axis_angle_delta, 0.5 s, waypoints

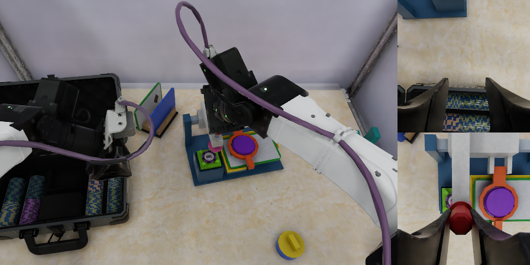R 415 -54 221, 67 13 -73, 20 -98 0, 22. L 334 152 182, 16 -76 -62, -98 -20 -1, 46. Camera 8 5 719, 61 -2 -79, -1 -100 2

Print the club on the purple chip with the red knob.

right position: -0.2 2.6 0.4; rotation: 0.68 -0.67 -0.31 1.5; gripper: 0.0
left position: 0.0 0.0 0.0; gripper: 4.5
